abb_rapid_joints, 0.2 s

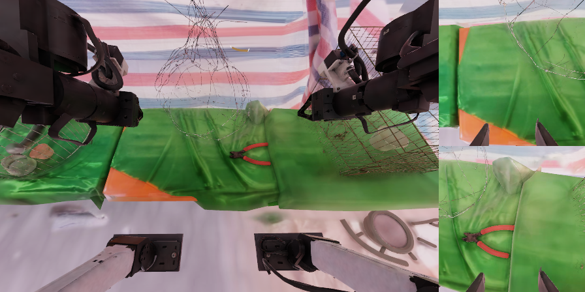R joints -9 82 90 -68 -13 -11, 338 -240 268, 53 16 -83, 14 -99 -9, 47. L joints -4 74 87 -68 -6 1, 311 226 288, 58 7 -81, -2 -100 -10, 41. Camera 64 10 549, 51 -1 -86, -1 -100 1
T_ROB_R: MoveAbsJ [-9.1,81.6,89.8,-67.6,-13.2,-11.4], vmax, fine, tool0;
T_ROB_R: g_MoveTo 46.7;
T_ROB_L: MoveAbsJ [-4.4,74.1,87.4,-68.3,-5.9,1.0], vmax, fine, tool0;
T_ROB_L: g_MoveTo 40.9;

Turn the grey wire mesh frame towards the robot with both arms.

T_ROB_R: MoveAbsJ [-7.9,84.3,86.1,-60.3,-21.8,-13.6], vmax, fine, tool0;
T_ROB_R: g_MoveTo 45.7;
T_ROB_L: MoveAbsJ [-11.9,73.2,82.8,-61.9,-16.2,-4.5], vmax, fine, tool0;
T_ROB_L: g_MoveTo 41.1;
